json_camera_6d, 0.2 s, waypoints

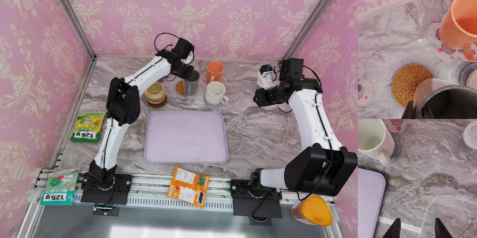R 332 -84 780, -10 2 100, 98 -18 10, 38. L 34 -225 940, 29 -3 96, 88 41 -25, 11. Camera 841, 0 -49 -87
{"right": {"position": [0.332, -0.084, 0.780], "rotation": [-0.184, -0.983, 0.003, 0.978, -0.182, 0.098], "gripper": 0.038}, "left": {"position": [0.034, -0.225, 0.940], "rotation": [0.390, -0.910, -0.142, 0.875, 0.414, -0.251], "gripper": 0.011}}

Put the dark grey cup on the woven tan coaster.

{"right": {"position": [0.332, -0.086, 0.778], "rotation": [-0.184, -0.983, -0.007, 0.978, -0.184, 0.095], "gripper": 0.039}, "left": {"position": [0.017, -0.244, 0.953], "rotation": [0.316, -0.942, -0.114, 0.924, 0.333, -0.188], "gripper": 0.000}}
